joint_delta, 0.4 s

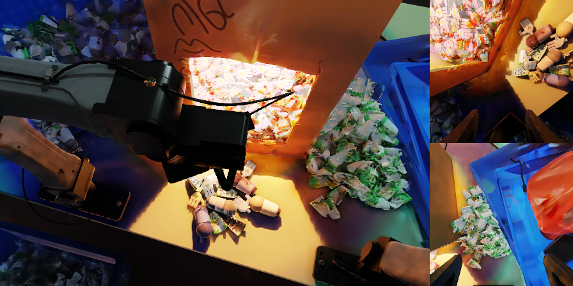R joints -12 77 99 -84 -7 -11, 278 -352 323, 48 1 -88, 1 -100 -1, 92. L joints -82 83 81 -86 -21 -26, 93 78 214, 35 2 -94, -77 -57 -30, 52. Camera -113 -30 717, 41 12 -90, 27 -96 0

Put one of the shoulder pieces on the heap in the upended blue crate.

L520641625516590633499
